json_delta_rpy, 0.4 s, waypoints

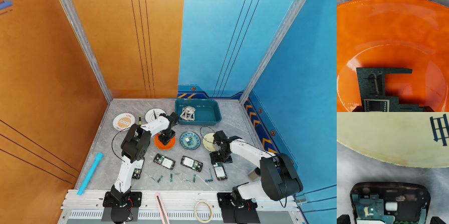R 200 -246 19, -1 0 -100, 11 -99 0, 70. L 341 73 21, 0 0 -100, 76 -65 0, 53. Camera -125 64 874, 65 0 -76, 1 -100 0

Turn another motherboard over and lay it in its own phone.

{"right": {"position": {"x": 9.9, "y": 10.1, "z": 40.0}, "rotation": {"roll": 4.7, "pitch": -3.4, "yaw": 1.4}}, "left": {"position": {"x": -10.0, "y": -0.1, "z": 40.0}, "rotation": {"roll": 0.2, "pitch": 1.2, "yaw": -0.2}, "grip": 0.50}}
